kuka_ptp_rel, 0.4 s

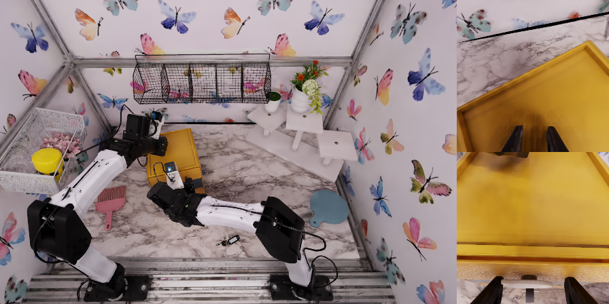R joints 68 113 86 -16 44 29, 307 118 182, 84 22 -49, 27 -96 3, 57. L joints -16 94 84 -33 0 0, 449 186 237, 70 -18 -69, -26 -97 0, 21. Camera -117 -62 893, 62 0 -78, 0 -100 0

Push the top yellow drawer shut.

R: PTP_REL {A1 -0.06, A2 0.06, A3 0.29, A4 -0.57, A5 -0.28, A6 0.25}
R: GRIP(58.3)
L: GRIP(19.8)
